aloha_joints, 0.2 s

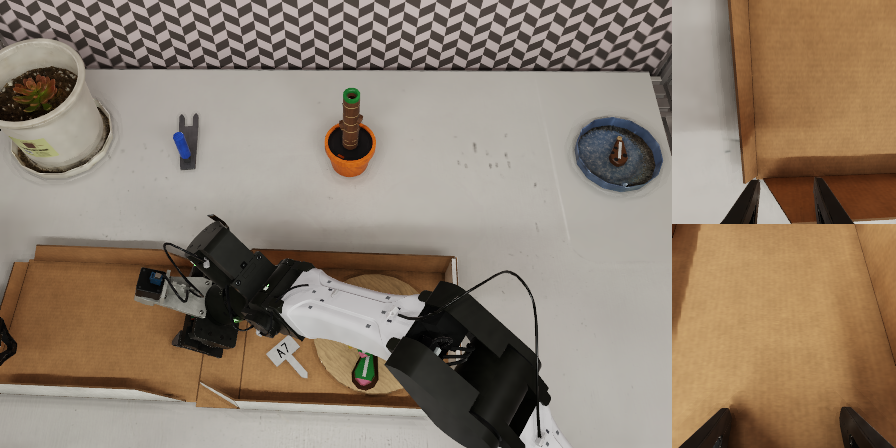R joints 56 135 96 -11 -20 -23, 282 212 16, 5 70 -72, 100 -8 0, 71. L joints 38 81 53 -54 10 39, 217 438 74, 20 -6 -98, -3 -100 6, 37. Camera -1 -5 851, 46 1 -89, 1 -100 0
[0.670, 1.409, 0.919, -0.949, 0.180, 0.675, 0.39, 0.971, 2.357, 1.678, -0.184, -0.349, -0.396, 0.76]

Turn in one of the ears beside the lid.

[0.641, 1.326, 0.988, -1.047, 0.150, 0.647, 0.33, 0.968, 2.310, 1.703, -0.258, -0.359, -0.407, 0.75]
